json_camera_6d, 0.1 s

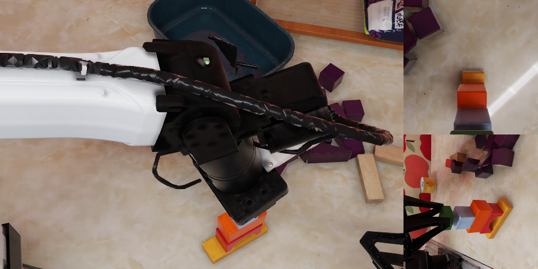R 189 125 558, -58 -31 75, 49 61 63, 44. L 57 69 630, 25 38 89, 52 72 -46, 29. Camera 699, 0 -54 -84
{"right": {"position": [0.189, 0.125, 0.558], "rotation": [0.649, -0.733, 0.203, 0.486, 0.605, 0.630], "gripper": 0.044}, "left": {"position": [0.057, 0.069, 0.630], "rotation": [0.818, -0.575, 0.021, 0.520, 0.722, -0.456], "gripper": 0.029}}

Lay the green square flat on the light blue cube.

{"right": {"position": [0.189, 0.125, 0.558], "rotation": [0.649, -0.733, 0.203, 0.486, 0.605, 0.631], "gripper": 0.044}, "left": {"position": [0.057, 0.069, 0.630], "rotation": [0.816, -0.578, 0.016, 0.520, 0.722, -0.456], "gripper": 0.017}}
